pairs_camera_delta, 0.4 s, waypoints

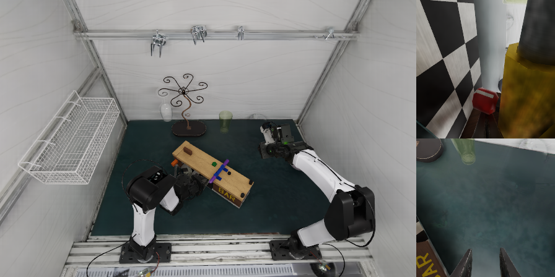R 263 47 890, -19 4 98, 96 -20 19, 31. L -1 201 937, 69 -30 66, 23 -77 -59, 0. Camera 887, 1 -65 -76

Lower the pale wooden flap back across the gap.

R: position x=+0 y=+0 z=+0 rotation rx=+0.0 ry=+0.0 rz=-0.1 grip=+1 | L: position x=-10 y=-6 z=+11 rotation rx=-0.2 ry=-1.4 rz=-0.3
